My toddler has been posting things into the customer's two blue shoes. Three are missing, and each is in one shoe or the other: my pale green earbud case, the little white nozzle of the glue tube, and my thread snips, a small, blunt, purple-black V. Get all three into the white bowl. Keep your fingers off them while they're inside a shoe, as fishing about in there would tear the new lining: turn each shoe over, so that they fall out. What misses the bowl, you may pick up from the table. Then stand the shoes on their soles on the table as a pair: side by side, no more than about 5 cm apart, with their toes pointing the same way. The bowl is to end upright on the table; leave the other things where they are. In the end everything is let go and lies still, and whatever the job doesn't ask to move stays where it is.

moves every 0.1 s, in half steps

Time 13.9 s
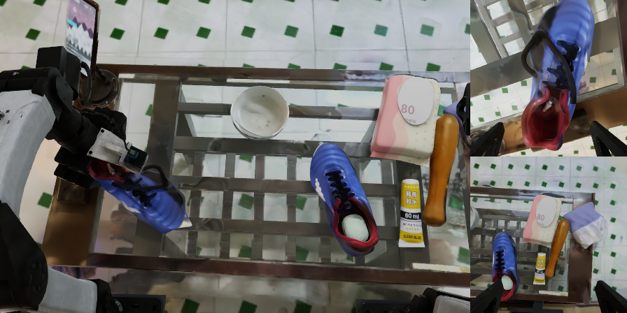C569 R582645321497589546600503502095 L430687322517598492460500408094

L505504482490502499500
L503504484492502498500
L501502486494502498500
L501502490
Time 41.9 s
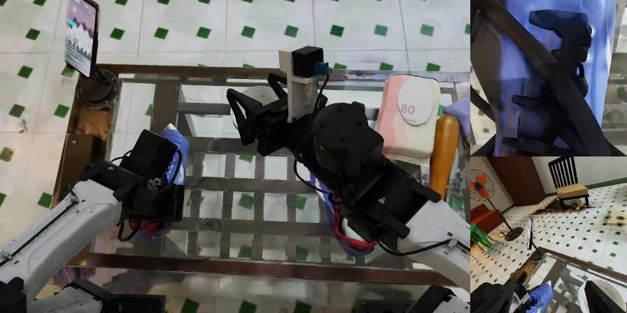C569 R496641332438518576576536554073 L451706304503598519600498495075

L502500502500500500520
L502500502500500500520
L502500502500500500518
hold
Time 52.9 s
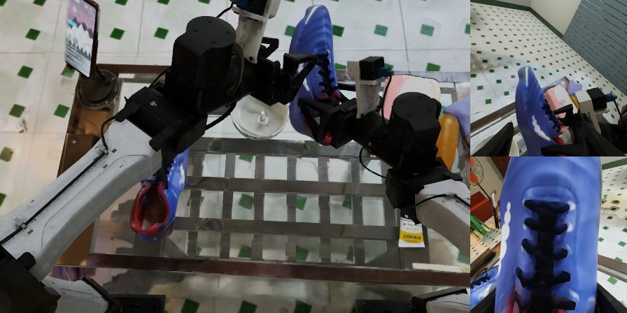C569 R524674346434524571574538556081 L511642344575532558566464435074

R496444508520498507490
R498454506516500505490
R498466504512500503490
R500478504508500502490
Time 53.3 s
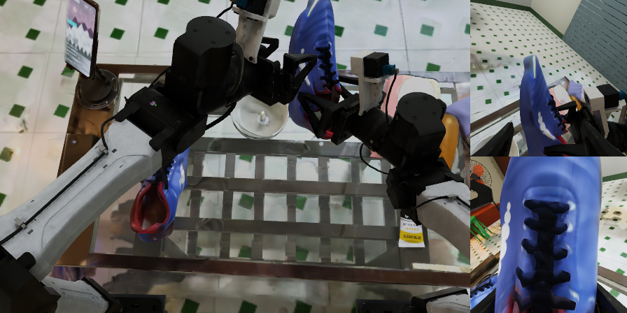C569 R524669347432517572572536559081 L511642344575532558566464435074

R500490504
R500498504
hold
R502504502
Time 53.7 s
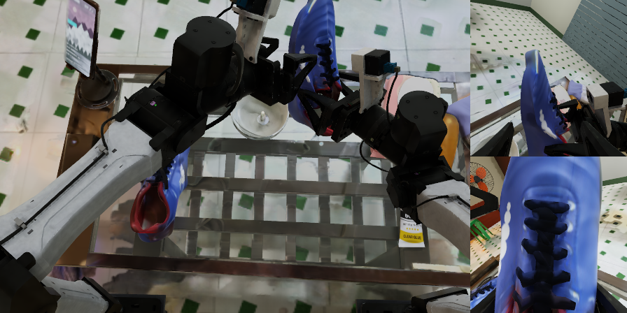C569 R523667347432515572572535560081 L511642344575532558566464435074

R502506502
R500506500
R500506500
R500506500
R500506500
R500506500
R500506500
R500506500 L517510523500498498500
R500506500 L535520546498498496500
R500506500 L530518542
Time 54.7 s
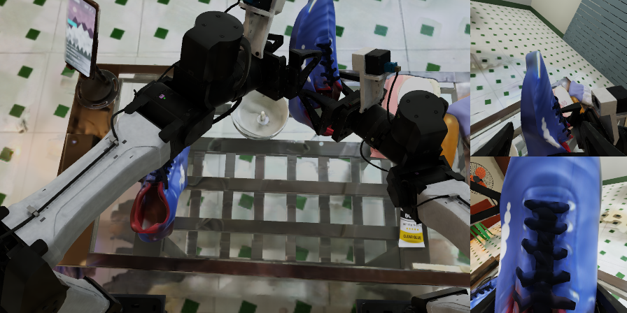C569 R524667347432516572572535560081 L514645348574534558567464435074

R500504500 L534516542
L540504538502498494500
L548494543506498492500
L550504541506498494500
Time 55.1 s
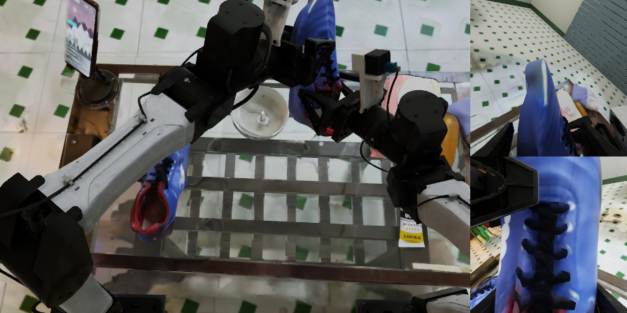C569 R524668347432516572572535560081 L520648354574534557567463435074

L531504526504498496500
L517496515504498496500
L504484506504496494460
L502480506504498494460
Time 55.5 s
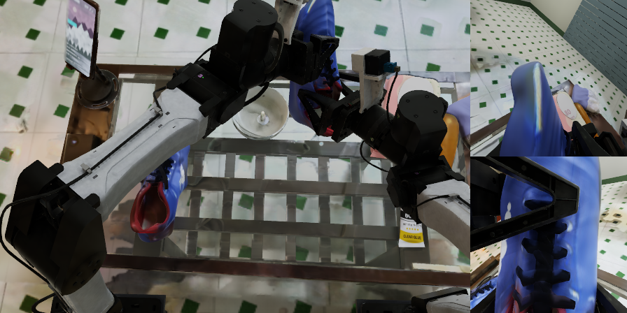C569 R524668347432516572572535560081 L523651356575534557567463435051

L500482506504496496460
L502482504504498496460
L502484504504498496460
L500484504504498496460
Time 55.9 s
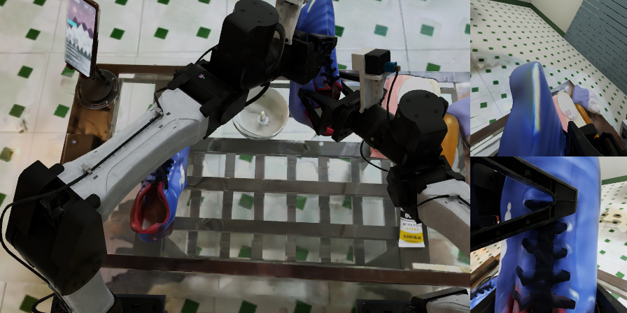C569 R524667347432516572572535560081 L524650356574534558567463436045

L500486504504498496460
R500502500500502500515 L500486504
R500502500500502500515 L500486504
R502502500500502500514 L500486504
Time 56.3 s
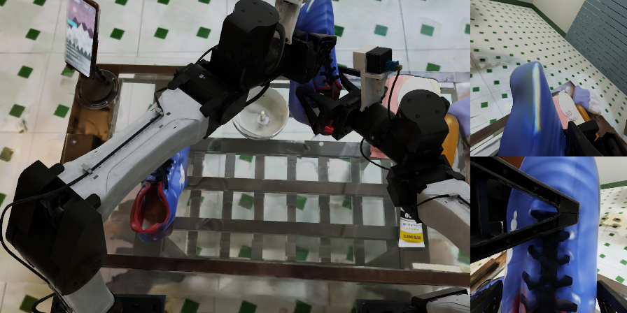C569 R524665348432513572572533561094 L523651356574534559568463437045

R504516498494502498500 L502486502
R504526496490500497500 L504484500
R502526494488500497500 L504486500
R521522473488500497500 L504486500
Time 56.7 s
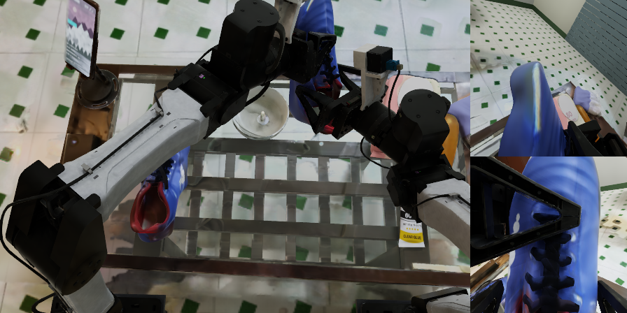C569 R524665348432513572572533561094 L523650357573533559568463437045

R539514450490500499500 L502488500
R556504433494500498500 L502492500
R558502423494498498500 L488492499508498506490
R552510421492494498500 L474492499515494513490
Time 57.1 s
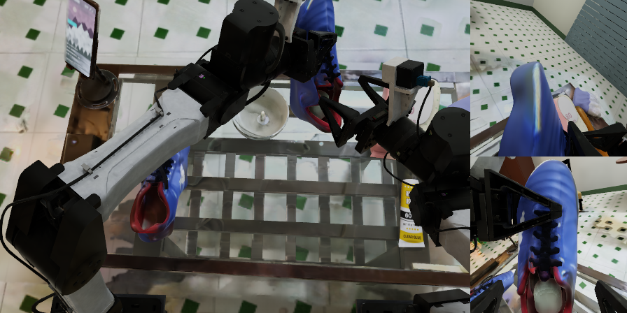C569 R534661340435512576574532559094 L523650357573533560568464436045

R548518419488492499500 L460492500521492521490
R548524419486490499500 L448496499525490527490
R544526420484490499500 L440494497528490529490
R542526418482488501500 L438490499528490529490
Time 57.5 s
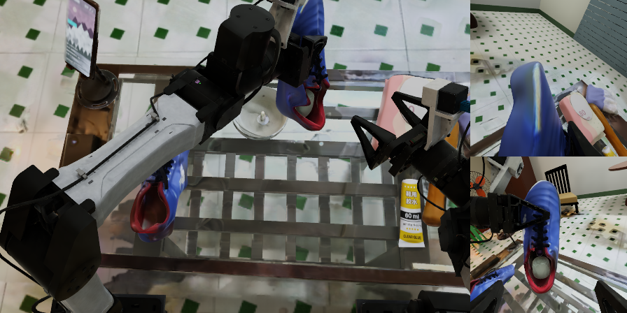C569 R545657329437511577576529558094 L519651357568535565573477436045

R540528416482486503500 L434492508530490528490
R538530416480486503500 L431498514530490530490
R535530414480484505500 L431506516530492532490
R511528435482482507500 L429514516532494538490
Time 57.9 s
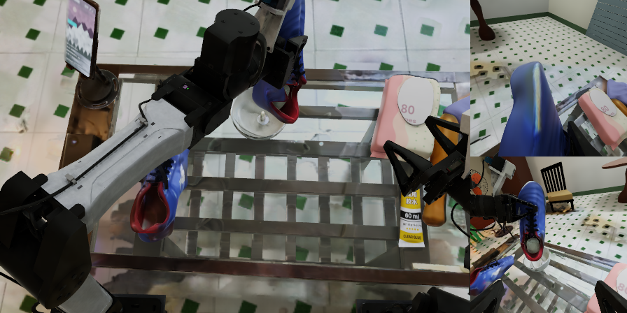C569 R558658318440514579579530554094 L510654360560535572577497437045

R490518456486480509500 L429516516534496542490
R472512471490480509500 L444514509537500546490
R479506481494486506500 L462508502539504546490
R485502487496490504500 L491500486539510548490
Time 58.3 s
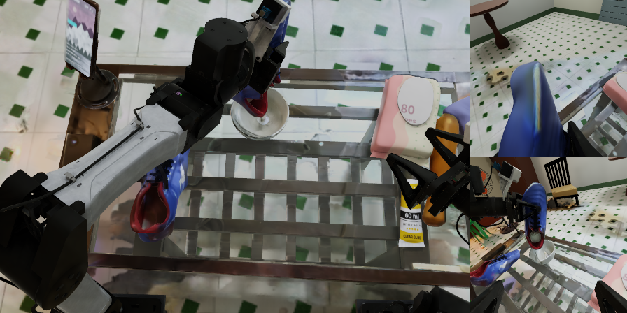C569 R555659316436515575575533557094 L505658362554537576575519437045

R487502491496492504500 L511496475539514548490
R492500492496494504500 L526496465537516548490
R494500496 L538504456537518550490
L536514454535518550490
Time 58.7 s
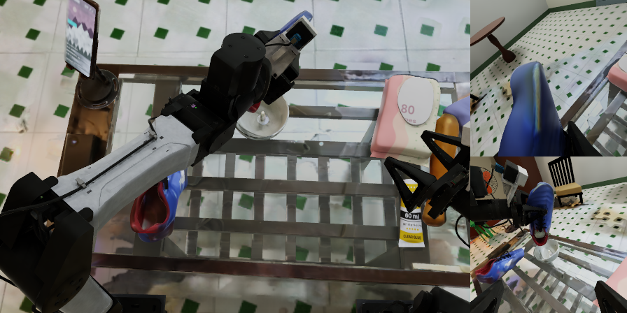C569 R554659314433515573573535559094 L512659357555535576562544435045

L530522458533516552490
L524530461533514552490
L524536463533514554490
L522548461533514554490
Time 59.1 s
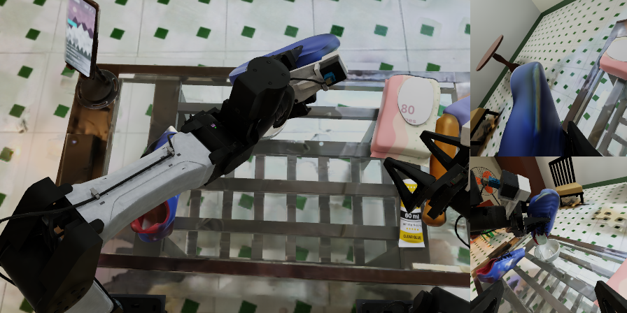C569 R554659314433515573572535559094 L519660350556534576544565438045

L522558463531514556490
L518568465531514556490
L514572465531512556490
L508574468531512556490
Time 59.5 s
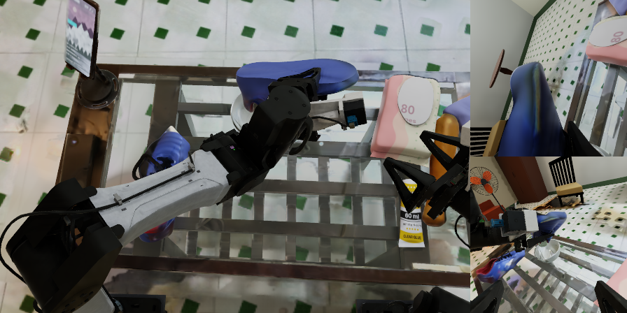C569 R554659314433515573572535560094 L524667343556536575522581445045

L506572468531512556490
L502572470533514556490
L498578468531514556490
L494582470529514555490
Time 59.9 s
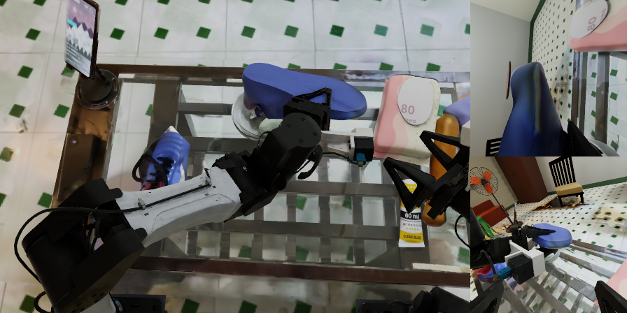C569 R554659314433515573572535560094 L528674338555536575500591458045

L490584470527512553490
L487574475522508545490
L485568477518506539490
L483550485511502527490
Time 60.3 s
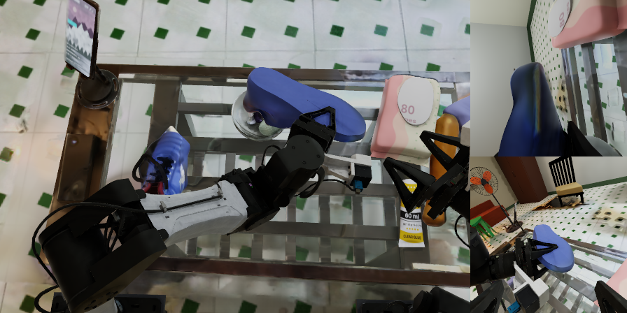C569 R554659314433515573572535559094 L529682334554536576482593468045

L482538493507500522490
L478514505494492504490
L477496515483486489490
L475480523475482477490
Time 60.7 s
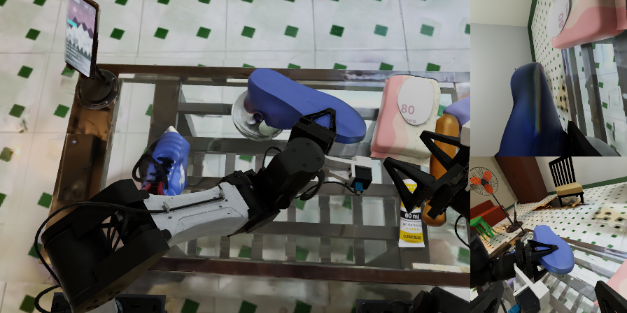C569 R554659314433515573572535559094 L529682335554536576485593467045

L474460531470480468490
L470448534468480464490
L468442532468480462490
L465446528466482460490
